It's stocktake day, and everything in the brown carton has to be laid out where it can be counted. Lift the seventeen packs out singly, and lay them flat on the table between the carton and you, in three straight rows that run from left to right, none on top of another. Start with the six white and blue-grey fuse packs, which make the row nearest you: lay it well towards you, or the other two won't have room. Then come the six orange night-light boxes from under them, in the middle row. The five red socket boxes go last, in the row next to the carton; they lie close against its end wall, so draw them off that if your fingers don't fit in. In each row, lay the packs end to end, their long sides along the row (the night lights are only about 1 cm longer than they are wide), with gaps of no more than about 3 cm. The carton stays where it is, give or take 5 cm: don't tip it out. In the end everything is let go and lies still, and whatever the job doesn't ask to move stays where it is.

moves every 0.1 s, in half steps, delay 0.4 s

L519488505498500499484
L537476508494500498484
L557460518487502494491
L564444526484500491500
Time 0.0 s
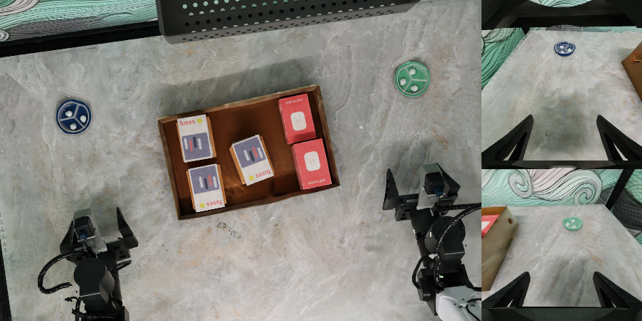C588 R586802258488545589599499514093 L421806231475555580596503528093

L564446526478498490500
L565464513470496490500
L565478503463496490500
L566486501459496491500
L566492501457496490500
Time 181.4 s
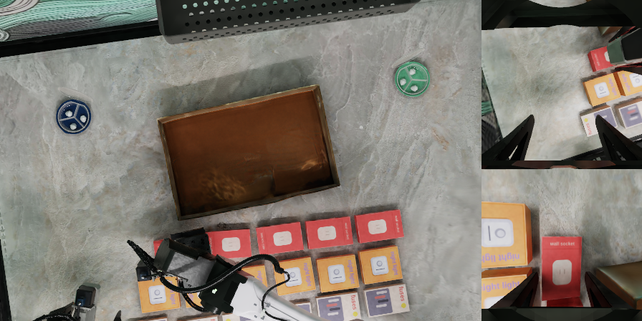C588 R467811216462592508485485598069 L425790189508588546598500482090

R494482498494500498500
R500442494490500499500
R509414490484500500500
R533412484478500496522
R553416479475500493522
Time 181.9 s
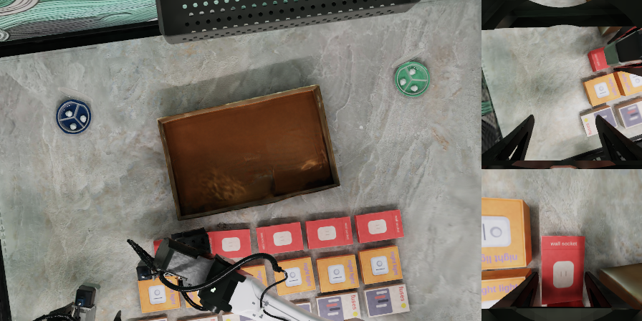C588 R467813216463593507484486598068 L425790189508588546598500482090

R561426475478500490512
R557414472481500495500
R539418478489498501500
R528430483495498505500
R516448488
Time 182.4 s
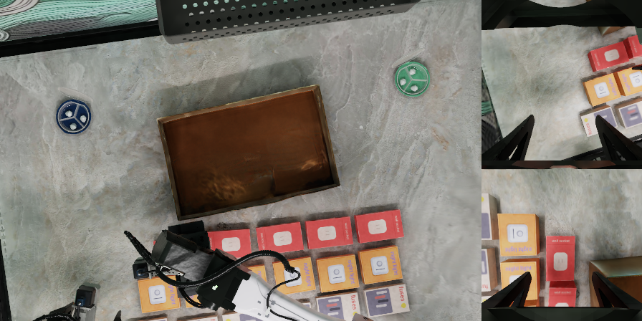C588 R468802216464593499485495599089 L425790189508588546598500482090

R511462491
R511470491
R510470492
R508468492
R508472494
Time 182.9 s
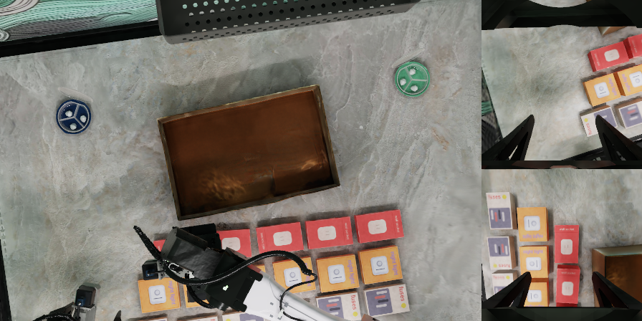C588 R474795214465594494485501599090 L425790189508588546598500482090

R505480495
R505494497
R504506499
R502508501
R499504502
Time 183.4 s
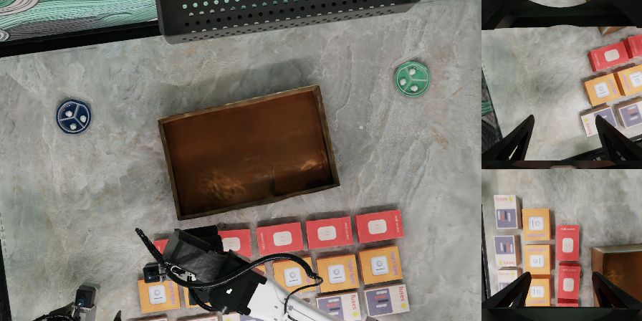C588 R474791213464593494485501599090 L425790189508588546598500482090

hold
R498502501
hold
hold
hold
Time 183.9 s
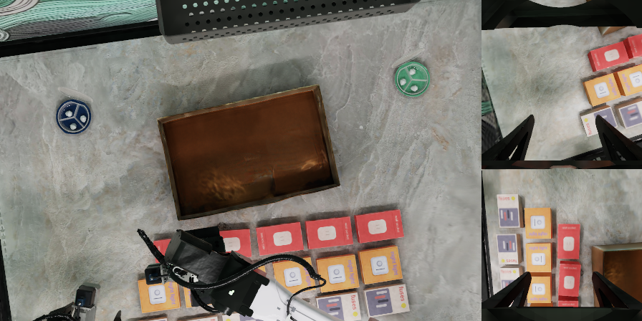C588 R475791213464593493485502599090 L425790189508588546598500482090

hold
hold
hold
hold
hold
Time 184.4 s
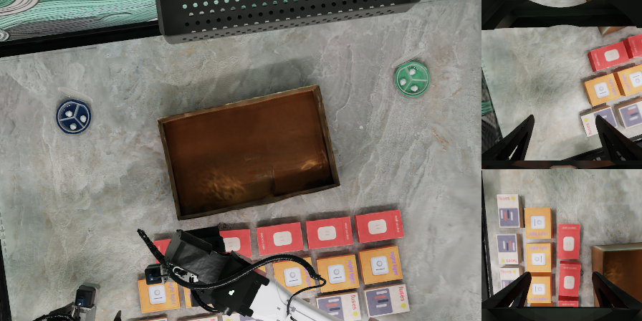C588 R475791213464593493485502599090 L425790189508588546598500482090

hold
hold
hold
hold
hold
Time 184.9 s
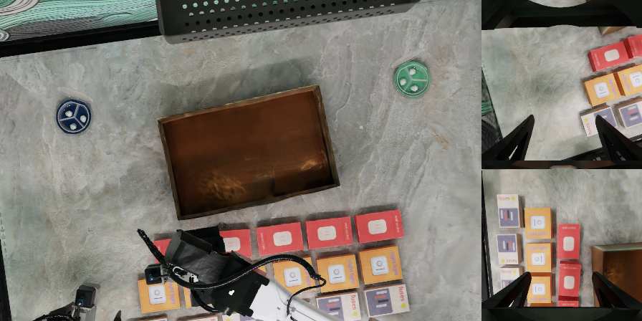C588 R475791213464593493485501599090 L425790189508588546598500482090

done
